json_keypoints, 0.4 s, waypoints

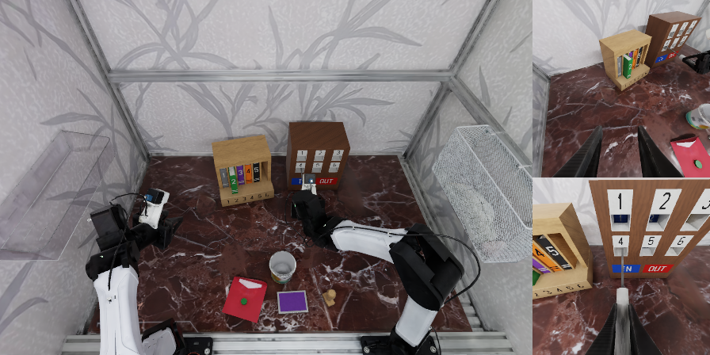R 429 -74 134, 90 0 -43, 0 -100 0, 15. L 288 316 231, 78 -37 -50, -42 -91 1, 44. Camera -119 59 889, 64 0 -77, -1 -100 0
{"right": {"points": [321.3, -73.5, 185.7, 429.5, -56.0, 133.6, 429.3, -91.5, 133.5]}, "left": {"points": [194.0, 361.0, 290.6, 274.2, 287.3, 230.9, 301.5, 345.5, 230.3]}}

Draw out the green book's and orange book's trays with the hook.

{"right": {"points": [326.8, -74.7, 195.9, 434.3, -64.4, 142.5, 434.3, -84.4, 142.5]}, "left": {"points": [193.6, 360.6, 291.4, 273.7, 287.2, 231.1, 301.1, 345.9, 230.8]}}
